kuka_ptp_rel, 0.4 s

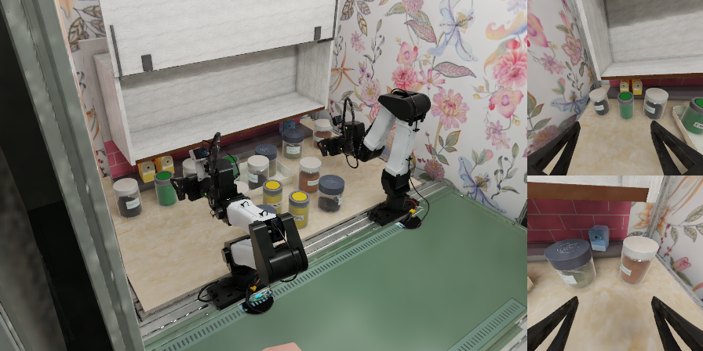R joints 0 89 16 56 8 1, 375 -330 96, 95 -15 -29, -14 -99 3, 92. L joints -7 34 13 16 -18 5, 288 321 211, 98 19 -9, 18 -98 -11, 92. Camera -668 694 866, 69 -47 -54, -56 -83 0

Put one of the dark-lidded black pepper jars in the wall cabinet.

L: PTP_REL {A1 -24.49, A2 -5.69, A3 4.88, A4 -17.56, A5 -19.14, A6 -10.41}
